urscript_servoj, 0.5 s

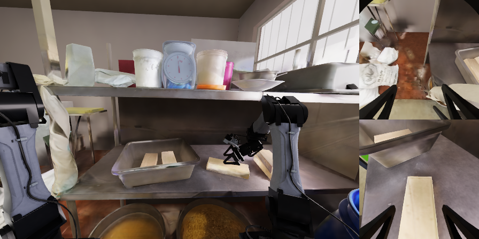R joints -21 113 72 -45 -54 -86, 385 -306 79, 32 75 -58, 92 -40 0, 92. L joints 64 91 95 -60 49 48, 273 589 312, 83 0 -56, 1 -100 1, 92. Camera -249 -4 424, 98 -5 -19, -5 -100 2
servoj([-0.3622, 1.9751, 1.2496, -0.7778, -0.9385, -1.4977]) # right
rq_move(0) # right
servoj([1.1178, 1.5850, 1.6594, -1.0501, 0.8520, 0.8374]) # left
rq_move(0) # left

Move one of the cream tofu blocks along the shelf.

servoj([-0.3341, 1.9893, 1.1938, -0.6831, -0.7284, -1.4381]) # right
rq_move(20) # right
